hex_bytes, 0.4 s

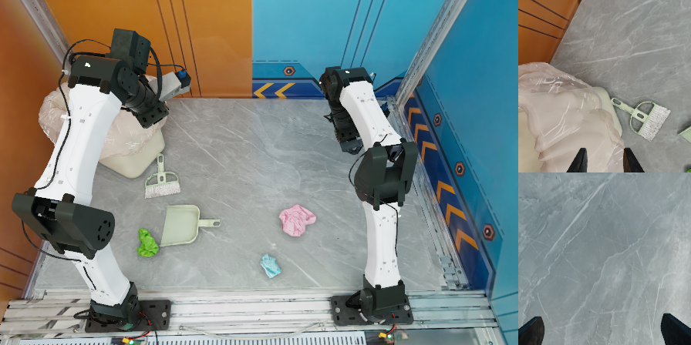R 285 711 569, 40 92 6, 14 1 -99, 91. L -240 555 526, 3 86 50, 56 40 -72, 28. Camera 851, 2 85 53, 100 -2 0

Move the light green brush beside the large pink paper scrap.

8008008008008008000227C89759FA6DE712B64B2D
